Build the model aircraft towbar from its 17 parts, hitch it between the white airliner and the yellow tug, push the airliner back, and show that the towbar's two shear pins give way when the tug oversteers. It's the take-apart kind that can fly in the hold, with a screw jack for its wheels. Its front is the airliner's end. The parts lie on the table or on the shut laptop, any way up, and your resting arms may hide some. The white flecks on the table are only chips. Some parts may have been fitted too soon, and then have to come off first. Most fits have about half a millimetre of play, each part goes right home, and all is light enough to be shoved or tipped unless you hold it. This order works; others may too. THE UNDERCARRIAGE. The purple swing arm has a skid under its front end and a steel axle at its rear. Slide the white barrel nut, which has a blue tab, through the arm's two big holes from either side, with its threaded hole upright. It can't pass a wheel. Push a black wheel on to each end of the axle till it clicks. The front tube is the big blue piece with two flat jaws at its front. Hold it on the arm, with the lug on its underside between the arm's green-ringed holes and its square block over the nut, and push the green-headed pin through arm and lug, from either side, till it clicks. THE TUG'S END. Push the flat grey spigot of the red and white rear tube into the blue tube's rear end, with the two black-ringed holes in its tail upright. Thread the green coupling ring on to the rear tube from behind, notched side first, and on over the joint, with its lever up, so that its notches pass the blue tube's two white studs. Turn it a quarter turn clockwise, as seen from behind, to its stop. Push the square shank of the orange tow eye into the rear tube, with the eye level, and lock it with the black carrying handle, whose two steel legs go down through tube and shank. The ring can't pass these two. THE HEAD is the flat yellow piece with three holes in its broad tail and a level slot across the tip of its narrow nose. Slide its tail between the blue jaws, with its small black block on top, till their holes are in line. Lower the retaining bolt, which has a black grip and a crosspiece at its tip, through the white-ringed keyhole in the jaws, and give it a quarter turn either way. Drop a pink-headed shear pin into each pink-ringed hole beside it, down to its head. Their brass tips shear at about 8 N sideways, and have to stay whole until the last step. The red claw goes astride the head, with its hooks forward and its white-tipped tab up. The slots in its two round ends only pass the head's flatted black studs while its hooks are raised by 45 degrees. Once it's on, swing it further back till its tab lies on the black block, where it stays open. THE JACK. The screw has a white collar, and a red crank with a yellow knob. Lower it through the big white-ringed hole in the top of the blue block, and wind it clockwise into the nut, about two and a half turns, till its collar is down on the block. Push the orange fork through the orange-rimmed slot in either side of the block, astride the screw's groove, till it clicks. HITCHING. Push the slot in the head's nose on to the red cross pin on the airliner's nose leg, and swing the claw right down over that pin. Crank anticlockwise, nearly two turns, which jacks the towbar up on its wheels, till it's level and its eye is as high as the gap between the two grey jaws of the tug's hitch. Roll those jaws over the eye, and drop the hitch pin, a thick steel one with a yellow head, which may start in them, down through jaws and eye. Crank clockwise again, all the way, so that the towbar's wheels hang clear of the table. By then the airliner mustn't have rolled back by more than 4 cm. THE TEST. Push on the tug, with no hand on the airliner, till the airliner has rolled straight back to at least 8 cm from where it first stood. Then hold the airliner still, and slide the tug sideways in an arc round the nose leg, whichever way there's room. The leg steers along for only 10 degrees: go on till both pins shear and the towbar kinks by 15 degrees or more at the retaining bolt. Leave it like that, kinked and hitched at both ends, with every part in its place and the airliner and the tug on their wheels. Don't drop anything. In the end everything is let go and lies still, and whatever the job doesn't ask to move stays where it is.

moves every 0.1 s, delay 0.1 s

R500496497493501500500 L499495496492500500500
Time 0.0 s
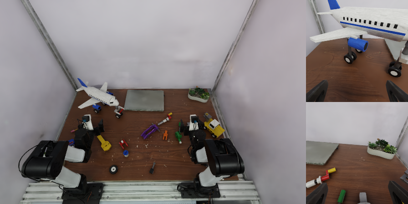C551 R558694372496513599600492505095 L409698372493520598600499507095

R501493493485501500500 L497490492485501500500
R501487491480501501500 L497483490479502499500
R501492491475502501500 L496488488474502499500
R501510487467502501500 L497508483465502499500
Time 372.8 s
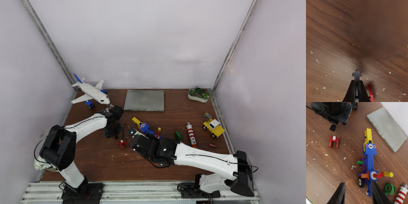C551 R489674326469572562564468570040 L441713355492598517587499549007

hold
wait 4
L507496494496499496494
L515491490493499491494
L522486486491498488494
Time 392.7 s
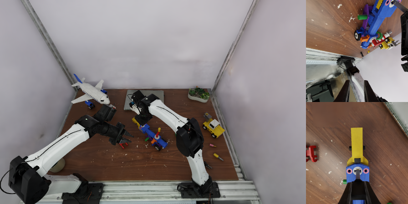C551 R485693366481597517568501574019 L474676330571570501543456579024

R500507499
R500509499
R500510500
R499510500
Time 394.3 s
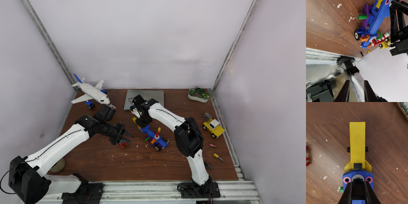C551 R486702366481597516568501574019 L474676330571570501543456579024

hold
R500499500
R500498500
R500497499
R500496499
R500496499
R499498498
R498499498
R498500498
R499501499
R500502499
R500503499
R500503499
R500502499
hold
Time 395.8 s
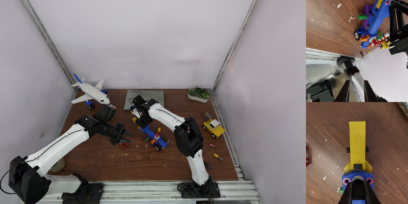C551 R486703366481597516568501574019 L474676330571570501543456579024

hold
hold
hold
hold
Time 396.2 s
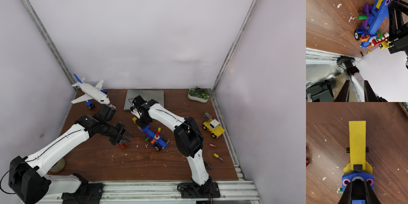C551 R486703366481597516568501574019 L474676330571570501543456579024

hold
R500499500501502499490
R500499500501505499490
R501499500501509499490
R501499500500513499490
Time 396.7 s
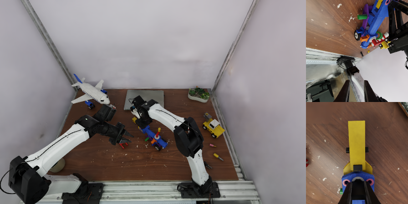C551 R486703366482597517570500572019 L474676330571570501543456579024

R502499501500518500490
R502498500500523500490
R502498500500526500490
R503499500500528500490
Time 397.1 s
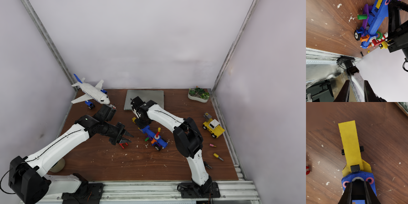C551 R485703366486597520582500557019 L474676330571570501543456579024

R503499500499528500490
R503499499499529499490
R504499499499529499490
R504499499499529498490
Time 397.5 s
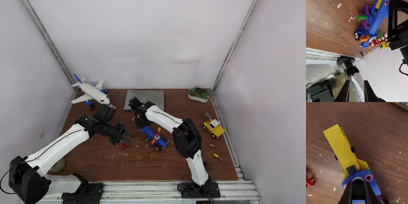C551 R485703365490597523593501536019 L474676330571570501543456579024

R504499500499529498490
R504499501499530498490
R505499500500530498490
R505499499500530498490
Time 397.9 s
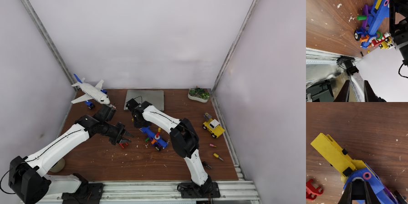C551 R485703365497597524600500510019 L474676330571570501543456579024

R505499499500529498490
R505499499499529498490
R506499499499529497490
R506499499499529497490
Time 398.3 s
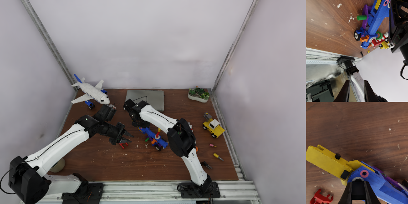C551 R485703365504597523598500482019 L474676330571570501543456579024

R507499498500529497490
R507498498500529497490
R506498498500529497490
R506498499500529496490
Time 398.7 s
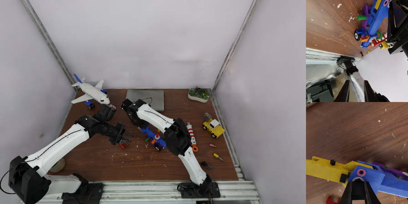C551 R485703365510597521590500456019 L474676330571570501543456579024

R504499500501526497490
R502498502502523498490
R501498503502517499490
R501498503502511499490
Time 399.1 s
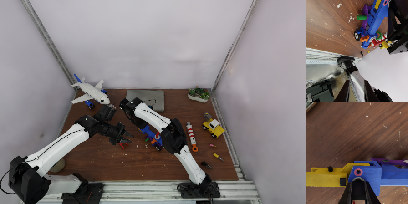C551 R485703366516597517575500434019 L474676330571570501543456579024

R503498502502506498490
R503499502501503498490
R503499502501502498490
R503499502501501497490
